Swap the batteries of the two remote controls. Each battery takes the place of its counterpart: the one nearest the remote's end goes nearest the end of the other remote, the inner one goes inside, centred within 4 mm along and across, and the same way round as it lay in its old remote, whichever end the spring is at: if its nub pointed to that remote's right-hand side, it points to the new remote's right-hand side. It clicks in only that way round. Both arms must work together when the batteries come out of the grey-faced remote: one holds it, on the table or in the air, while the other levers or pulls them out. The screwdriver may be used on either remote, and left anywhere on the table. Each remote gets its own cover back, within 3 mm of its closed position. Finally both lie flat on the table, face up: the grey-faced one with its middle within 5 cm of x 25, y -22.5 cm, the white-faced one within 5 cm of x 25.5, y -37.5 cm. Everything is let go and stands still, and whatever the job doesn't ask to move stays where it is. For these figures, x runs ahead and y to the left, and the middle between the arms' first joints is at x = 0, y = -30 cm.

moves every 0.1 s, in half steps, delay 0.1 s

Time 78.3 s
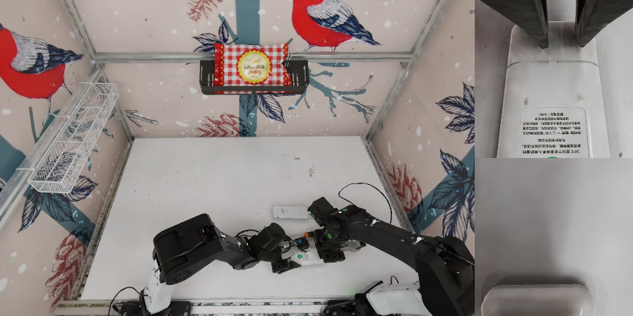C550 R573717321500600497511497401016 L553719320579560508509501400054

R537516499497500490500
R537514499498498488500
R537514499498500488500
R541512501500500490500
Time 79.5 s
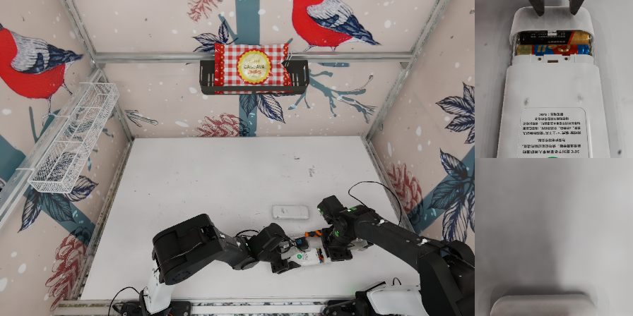C550 R579717322501600498510498401016 L552719319579560508510501400054

R513506497
R510506497
R510506497
R510506497
R510506497
R510506497
R509506498
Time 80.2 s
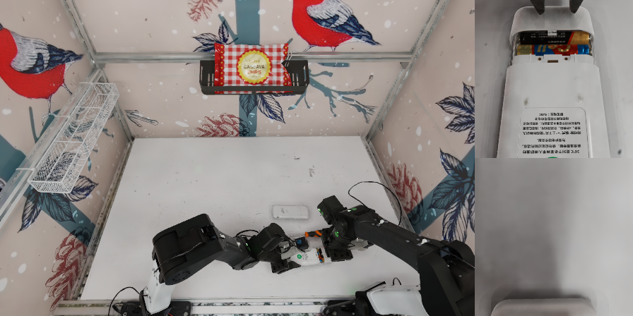C550 R579717322502600498510498401016 L552719319579561508510501400054

R508506497
R505506496
R505504496
R505504496
R492494499500500503500
R478482502503500508500
R457484501503500508500
R438486498503500508500
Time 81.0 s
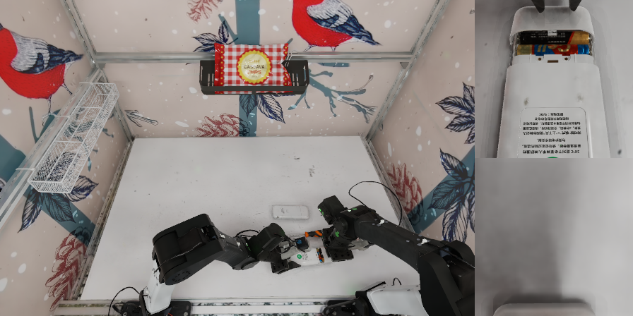C550 R579718322503600499511498401016 L552719319579561508509501400054

R442494500503502508500
R456506502500506510500
R485506507500508510500
R499506508500506510500
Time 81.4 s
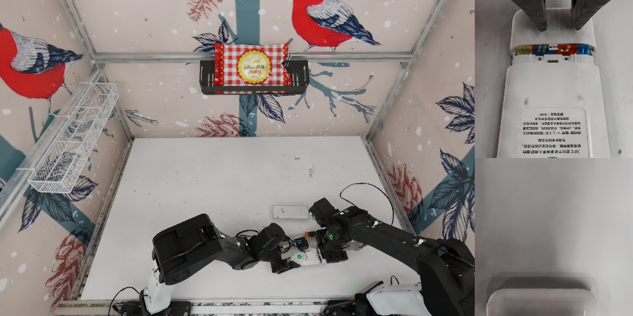C550 R575717321505600500513500401016 L552719319579561508509501400054

R509506508500504510500
R513506507500502510500
R519506508
R516506508
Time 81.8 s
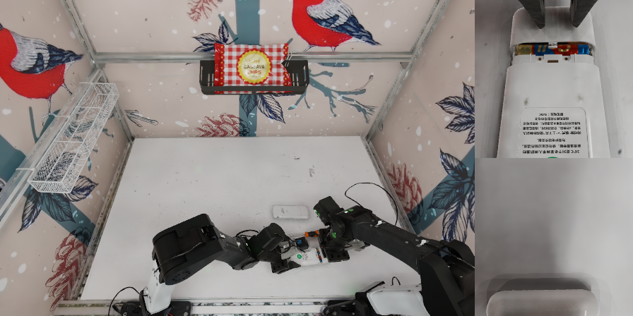C550 R576717322498600498511499401016 L552719319579561508509501400054

R518506506
R519506505
R522506505
R522506505
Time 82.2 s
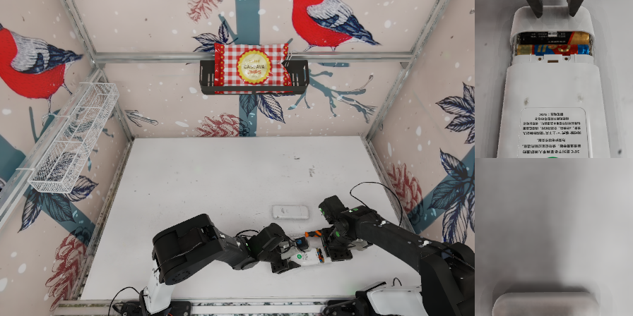C550 R579717322498600499510499401016 L552719319579561508509501400054

R518504504
R511504501
R504502502
hold
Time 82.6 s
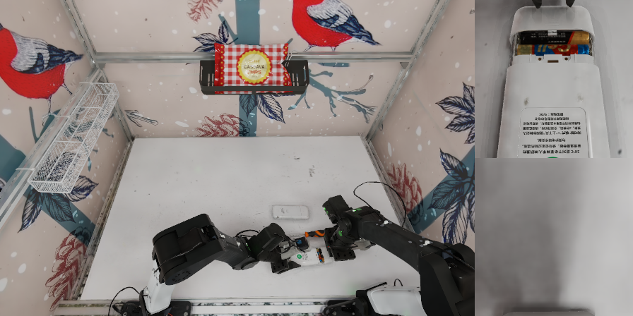C550 R581718323499600499511499401016 L552719319579561508509501400054

hold
R494488499
R486476498
R470476498
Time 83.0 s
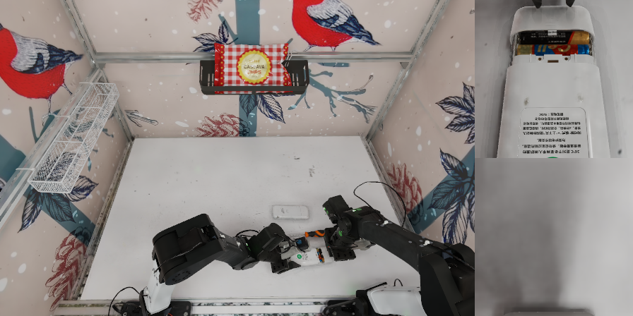C550 R581718322500600499511499401016 L552719319579560508509501400054

R458478498
R460480504502504503500
R462484507504506505500
R462486507504508505500
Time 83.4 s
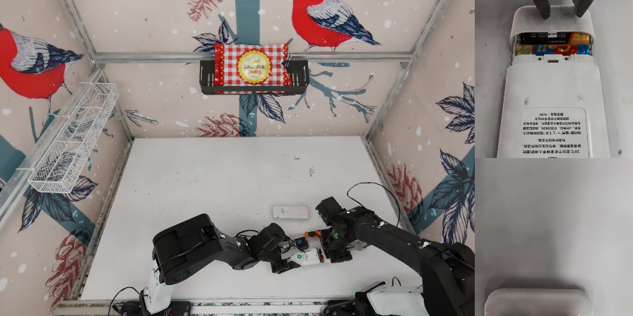C550 R577717321501600499513499401016 L552719319579560508509501400054

R461486508504506505500
R462486510502506506500
R473490511502506506500
R479496512502506506500
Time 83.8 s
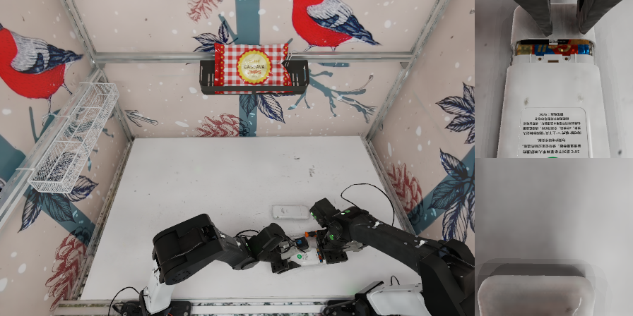C550 R574717320502600499513498401016 L552719319579560508509501400054

R482502512502504506500
R483506511502504506500
R483506511502504506500
R483506511503504508500
R485506510502504506500
R485506510502504506500
R483506508502504506500
R483506508502504506500
R486506508502504506500
R486506508502504506500
R494506505501504504500
R502506503500504503500
R510508503498504501500
R516508500497502500500
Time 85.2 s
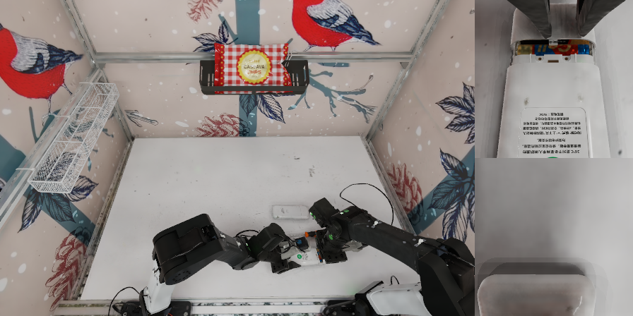C550 R574717320502600498512498401016 L552719319579560508509501400054

R524508501
R531508504501502494500
R530508502501502492500
R529508505503500495500
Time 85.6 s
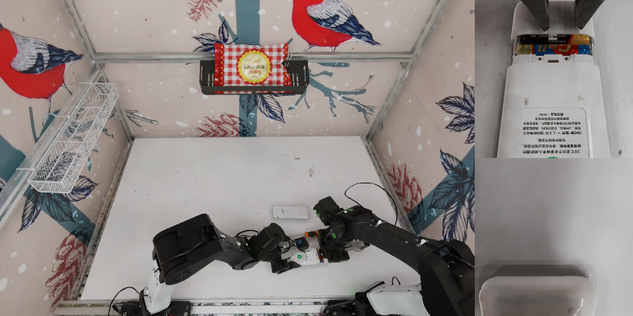C550 R576717321499600497511497401016 L552719319579560508509501400054

R529510508506500498500
R527510509
R526512507
R523510507
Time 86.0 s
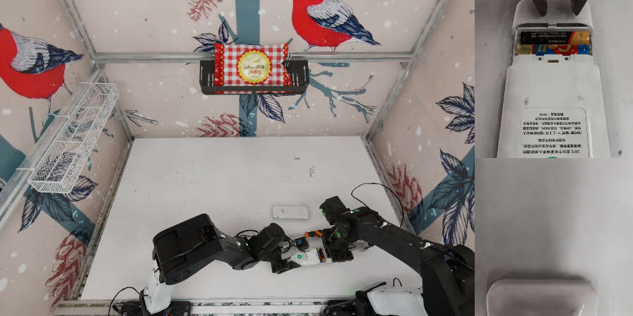C550 R579718322498600499510499401016 L552719319579560508509501400054

R525510506
R513502507
R508502507
R504502505
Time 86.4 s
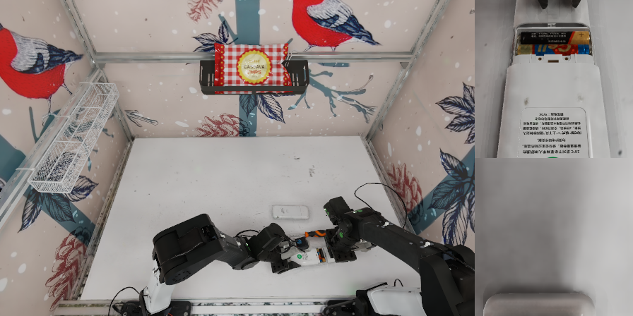C550 R582719322499600499511499401016 L552719319579560508509501400054

R504502505
R504502505
R504502505
R504502505
R504502505
R504502505
R502472503 L500500500502500499527
R501444502500500500500 L499500498502500499527
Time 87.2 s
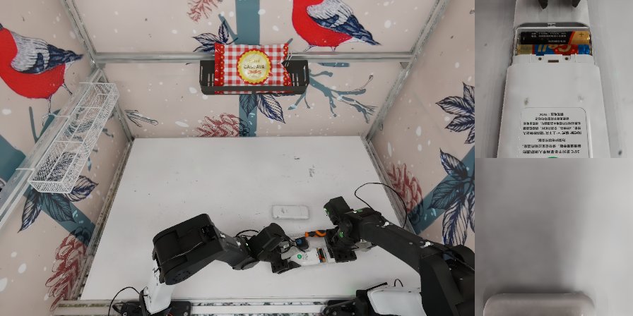C550 R582719322499600499511499401016 L552719319579561508509501400058

R495418517 L500498500500500497518
R485400535502502503500 L504488502503500495500
R485424530 L504488502503500495500
R479452535498504504500 L504488502503500495500
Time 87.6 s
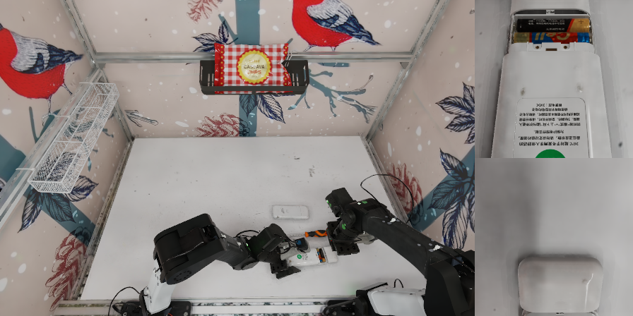C550 R581707327499600502511502401016 L552720319578562508509500400079

R474474544494508505500 L504488502503500495500
R465474566497510505500 L504488502503500495500
R456468583503510508500 L487464500503500495500
R453468586506512511500 L472440500503500495500
